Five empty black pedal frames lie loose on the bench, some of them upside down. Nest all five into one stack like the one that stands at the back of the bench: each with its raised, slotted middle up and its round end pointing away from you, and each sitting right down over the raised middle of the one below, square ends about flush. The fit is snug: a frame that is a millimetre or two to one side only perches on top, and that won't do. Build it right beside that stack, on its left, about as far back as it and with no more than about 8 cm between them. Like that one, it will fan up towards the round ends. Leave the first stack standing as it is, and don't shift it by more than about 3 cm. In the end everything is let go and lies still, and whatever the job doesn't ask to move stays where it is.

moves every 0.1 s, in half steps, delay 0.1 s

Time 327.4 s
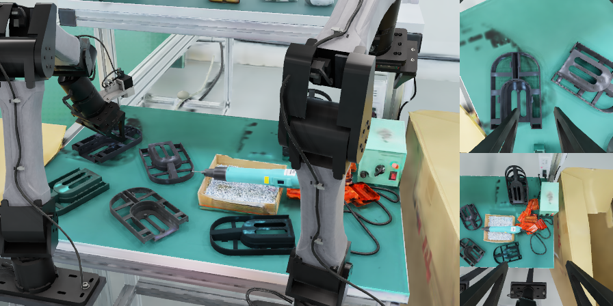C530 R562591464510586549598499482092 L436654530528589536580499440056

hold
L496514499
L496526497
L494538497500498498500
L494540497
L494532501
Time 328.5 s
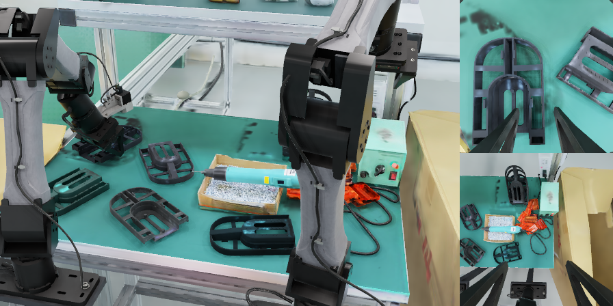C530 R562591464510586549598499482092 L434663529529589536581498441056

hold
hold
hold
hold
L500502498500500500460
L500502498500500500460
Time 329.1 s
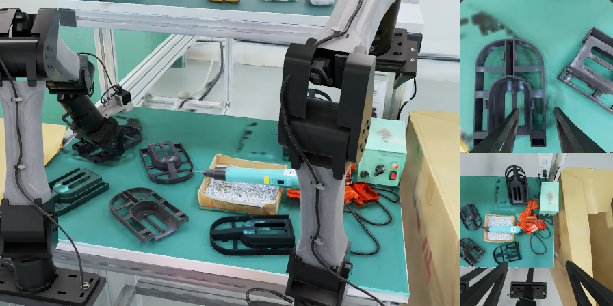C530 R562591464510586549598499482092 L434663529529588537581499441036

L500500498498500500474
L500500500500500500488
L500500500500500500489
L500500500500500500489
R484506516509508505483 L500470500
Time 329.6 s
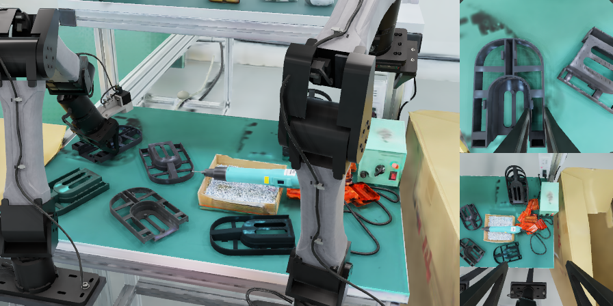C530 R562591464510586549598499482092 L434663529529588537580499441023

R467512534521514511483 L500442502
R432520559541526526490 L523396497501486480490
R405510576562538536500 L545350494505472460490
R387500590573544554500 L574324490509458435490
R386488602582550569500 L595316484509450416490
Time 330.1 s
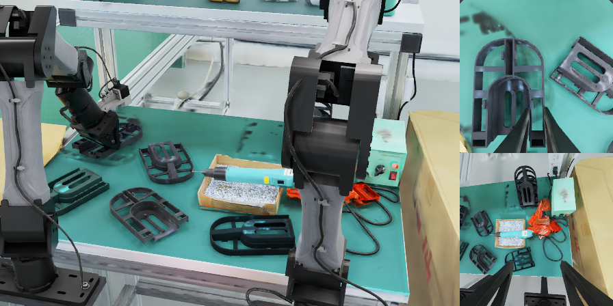C530 R548601469502582557596514477075 L437655527534587537584490447023

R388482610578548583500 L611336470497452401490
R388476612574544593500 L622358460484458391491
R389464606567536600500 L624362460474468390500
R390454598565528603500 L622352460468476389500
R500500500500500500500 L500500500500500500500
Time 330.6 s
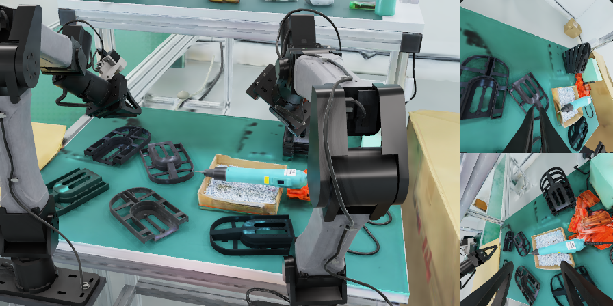C530 R523613484483558580572562470075 L455632520564561546576441474011

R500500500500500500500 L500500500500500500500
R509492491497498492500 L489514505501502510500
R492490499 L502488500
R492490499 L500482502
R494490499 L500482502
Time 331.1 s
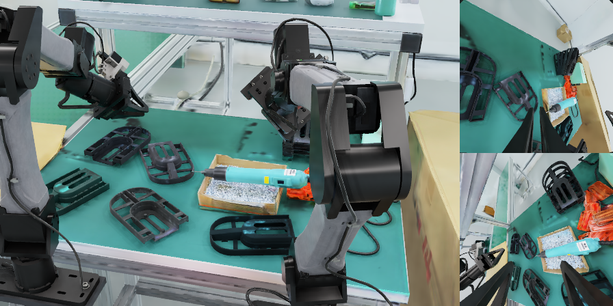C530 R522614485482557580569566468075 L458632519568559544572435476011

R494490499 L502482502
R494490499 L484490514506498513500
R494490499 L464500527511496526500
R496490499 L424514552515500550540
R498490500 L392532570519504571540
R502490500 L367550575513510586525
R502492500 L358562566508516594505
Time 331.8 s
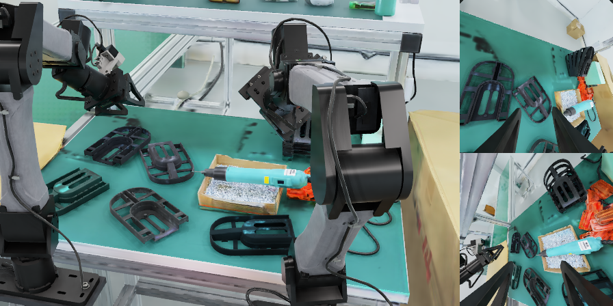C530 R521614485481556580569566469075 L446635528552570549586456472052

R502496502 L368574551500520591500
L376582540495524586500
L413578521494518564500
L442566508496512542500
L467536502499506524500
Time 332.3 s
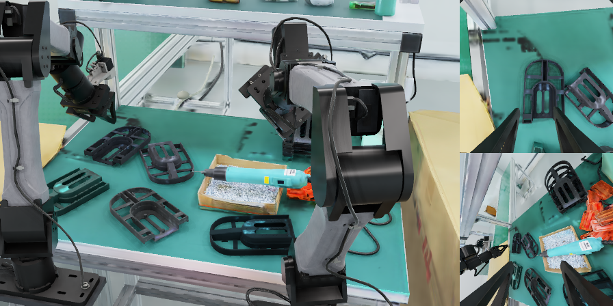C530 R521613485481556581568567470075 L429648536525586543592492463054

L477520503502504516500
L481516504500500512500
L484516502501500510500
L486516502499500508500
L488516502499500508500
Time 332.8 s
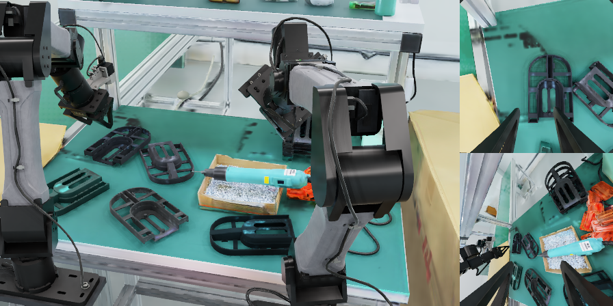C530 R521613485481555581568567470075 L427649536522588543592497460054

L488516502499498506500
L490510501
L494504501
hold
hold
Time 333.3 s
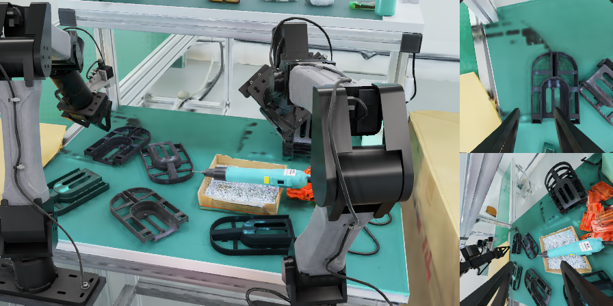C530 R521613485482555581568567470075 L425651536518588543592500461054

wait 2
L502516498
L500532498500502500500
L501546496
L500550498
L500540502504502501500
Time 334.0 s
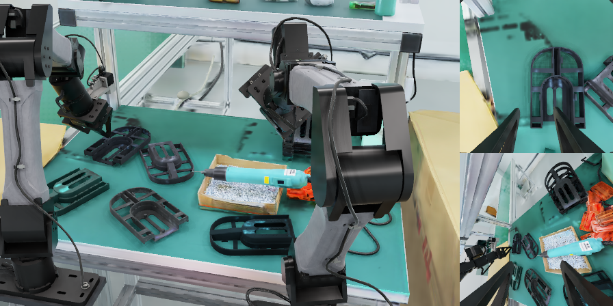C530 R521613485482555581568567470075 L425656536519589542592500460054

L499530506506502501500
L499520508506502501500
L499514508
L499506506
hold
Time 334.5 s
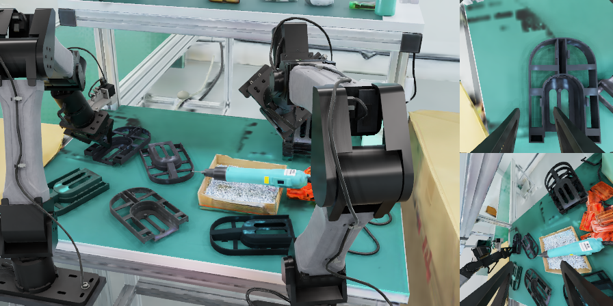C530 R521613485482555581568567470075 L425662536518588543591501460054

hold
hold
hold
hold
L500502498500500500460
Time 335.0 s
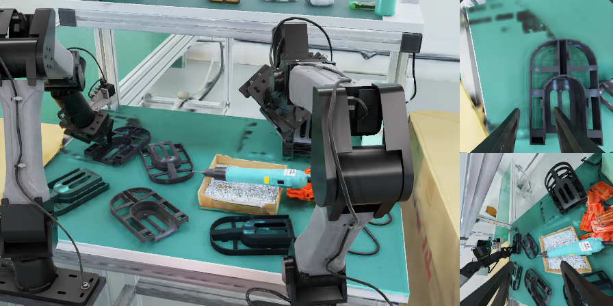C530 R521613485482555581568567470075 L425662536518588544591501459054

L500502498500500500460
L500500500500500500475
L500500500500500500488
L500500500500500500489
L500500500500500500489
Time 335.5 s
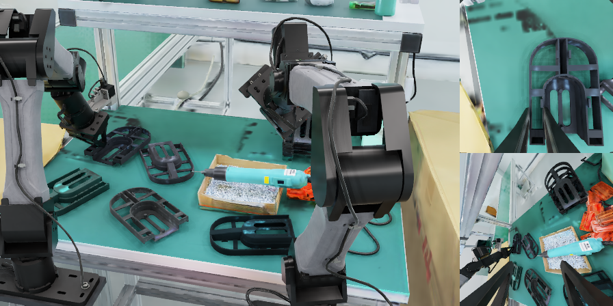C530 R521613485482555581568567470075 L425663536518588544591501459022

R489500505503500506500 L500472500
R478500511508500513500 L502446502
R459500519514500528500 L521408493505488478490
R440494524519498539500 L542370485512476457490
R430484527522496547500 L568356475517466430490
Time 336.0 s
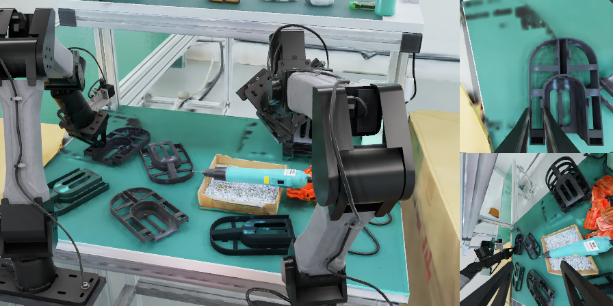C530 R518616486479552583564571471075 L425661535519589542592498461022

R424472528525494552500 L588362463520460410490
R424464526527494554500 L601384455514462395490
R422460524527490556500 L609396458509466388490
R423458520525488556500 L614386463503476383490
R425456518525486556500 L618368465504484381490
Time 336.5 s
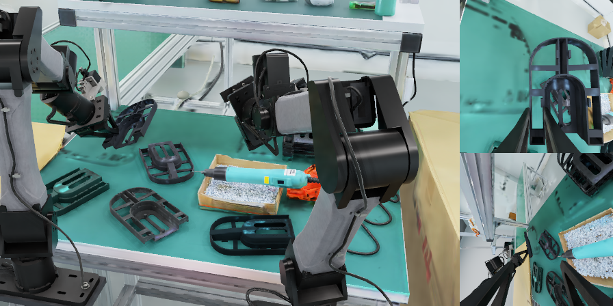C530 R506618491467535587540589479075 L440648522549569554585448489022

R425454514523484554500 L620356460497496383490
R426454512521482553500 L626354448491508384490
R428454509519480551500 L620356435484520391490
R431456505520480549500 L609364424477530400490
R431458501518478549500 L586376433482532421490
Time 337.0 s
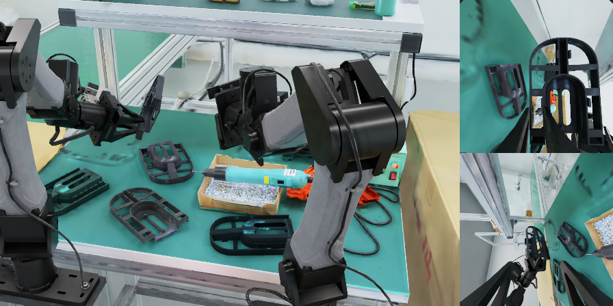C530 R495617494456520587517598487075 L457636513577538552542409504022

R432458497518476549500 L564390442490530442490
R429458501516476545500 L542410461501524464490
R427458506517476543500 L528426473507518477490
R438458510514480532500 L520438483512514487490
R451452516515486522500 L516448484513512492490
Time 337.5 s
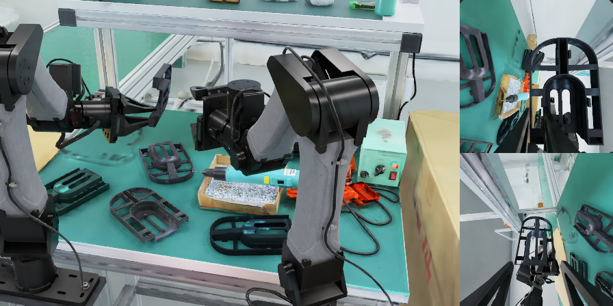C530 R485618496446506584495599490075 L465627506589519542515402512022

R466438514516490516500 L516454484513510494490
R475438509517490512500 L516454486513510494490
R479454503513490508500 L512462487513508496490
R482464502509492505500 L507476493508506497490
R482466502509492505500 L502490498
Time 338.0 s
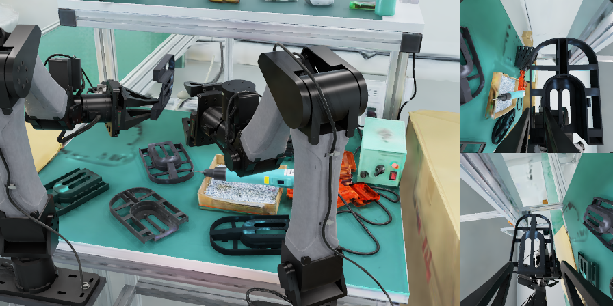C530 R482615498444500583489599493075 L467622504591514539512401507022

R482468502509492505500
R482472500507492505500
R486484498504494503500
R492494497
hold
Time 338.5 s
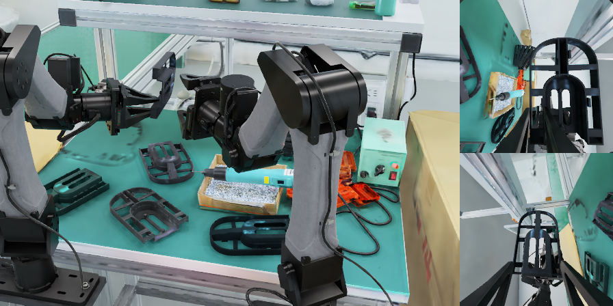C530 R479611498441495581487599497075 L467621504592513538512401506022

hold
hold
hold
R485500510
R469498518496500499500
R460498525
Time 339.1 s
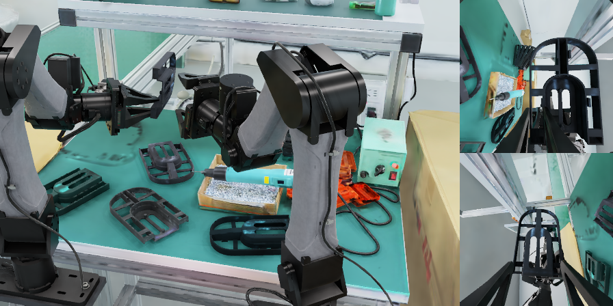C530 R478610498440494580487599497075 L467621504592513538512401506022

R464508526490502497500
R479520523489506494500
R483524520487506494500
R482522512489504494500 L504500497
R483520508491502495500 L505500493
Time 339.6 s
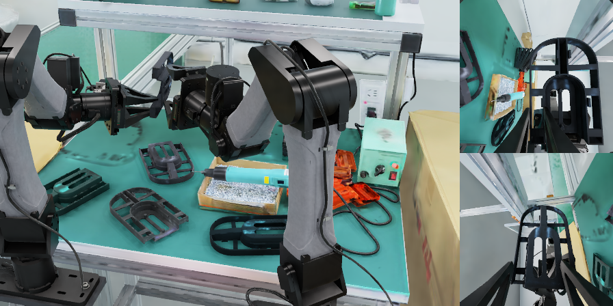C530 R472608502441495580487599497075 L466621505590514541512401506022

R486518502492500497500 L507498491500506500490
R486518500492498497500 L507498491500506500490
R486516498494498497500 L507498491500506500490
R486516498494498497500 L507498491500506500490
R486516498494498497470 L507498491500506500490
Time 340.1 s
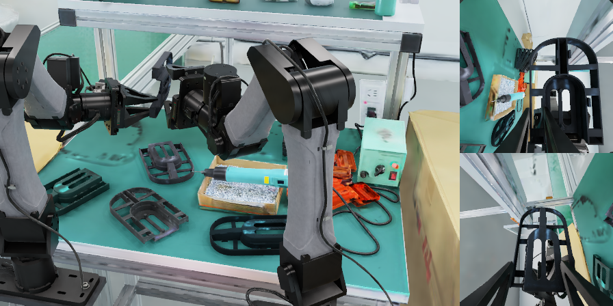C530 R472609503442495581487599496075 L466621505590514541512401507022

R486514498494498497470 L507498493500506498490
R488504496496496497484 L505498493
R489500494 L505498491
R489502494 L505498493
R489502494 L505498493
R489502494 L505498491
R489502494 L505498491
R489502492 L505498491
R489502492 L505498493
R489502492 L505498491
R489502494 L505500491
R489502492 L505500491
R489502492 L505498491
R489502492498496500540 L505498491
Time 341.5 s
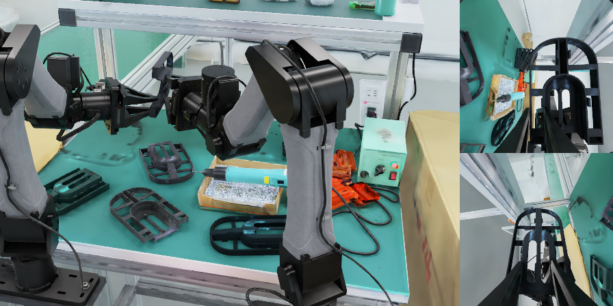C530 R472610504443498582488599494046 L466621505590514541512401507022

R489502492498496500540 L505500491
R489506490498494498528 L505498493
R501512496496498497508 L496500501
R499510496
R499512496
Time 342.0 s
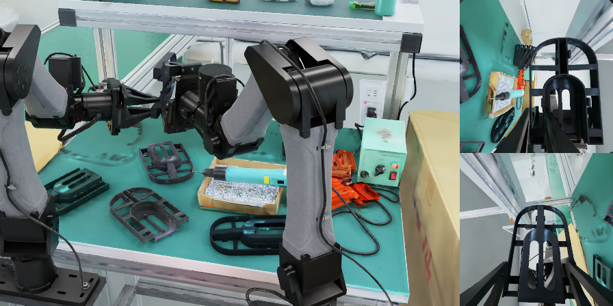C530 R471609503442497582487599495091 L467621504592514538512401507022

R499510496 L498500502
R499510496
R509512491
R520512487
R533512480
R546512476 L498504502
R551500481 L496506503
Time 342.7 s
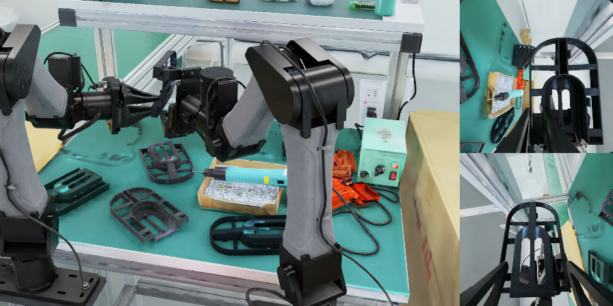C530 R470613500437501578489599490091 L468620504592512537511401504022

R558488492506508503500 L496510503
R553482499506510503500 L496510503496496501490
R546484500506512503500 L496510503496496501490
R538480501508512503500 L496508503
R536482503508512503500 L496508503
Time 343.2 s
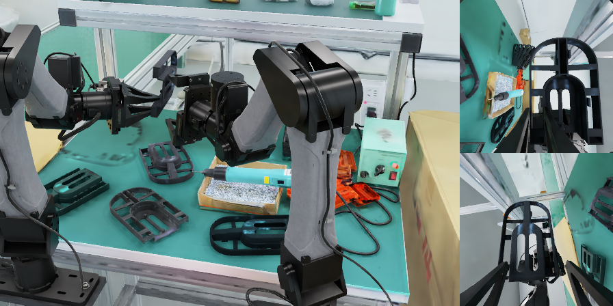C530 R473614498436502577490599489091 L468620504592512537511401505022

R535482507508514503500 L496506503
R537480507508514503500 L495506505
R537480509508514503500 L497506506
R537480509508514503500 L497504504
R531480508508512503500 L497502504
